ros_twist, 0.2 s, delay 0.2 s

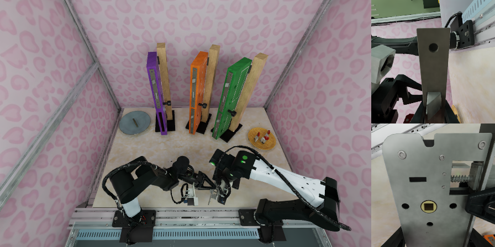R 137 -120 144, 11 7 -99, 36 93 10, 68. L 107 -70 136, -37 -92 -11, 12 7 -99, 20. Camera -111 59 883, 63 0 -78, -1 -100 0

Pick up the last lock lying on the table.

right_twist: {linear: {x: 0.000, y: 0.000, z: 0.000}, angular: {x: 0.00, y: -0.01, z: 0.00}}
right_gripper: {position: 0.093}
left_twist: {linear: {x: -0.003, y: -0.002, z: 0.013}, angular: {x: -0.03, y: -0.02, z: -0.01}}
left_gripper: {position: 0.000}
